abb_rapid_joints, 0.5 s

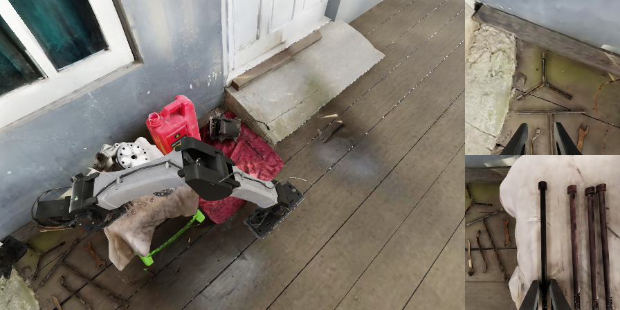R joints 60 127 114 -61 23 58, 296 99 322, 45 2 -89, -1 -100 -3, 13. L joints 11 120 66 -7 -4 -8, 449 408 181, 45 17 -88, 34 -94 -1, 29. Camera -120 -17 1014, 39 -34 -85, -66 -75 -1
T_ROB_R: MoveAbsJ [60.5,127.0,114.4,-61.4,22.8,58.0], vmax, fine, tool0;
T_ROB_R: g_MoveTo 12.6;
T_ROB_L: MoveAbsJ [11.1,120.4,66.4,-7.0,-4.2,-8.1], vmax, fine, tool0;
T_ROB_L: g_MoveTo 29.5;

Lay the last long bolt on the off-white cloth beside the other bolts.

T_ROB_R: MoveAbsJ [61.9,117.7,109.5,-62.5,26.0,57.6], vmax, fine, tool0;
T_ROB_R: g_MoveTo 11.5;
T_ROB_L: g_MoveTo 30.0;
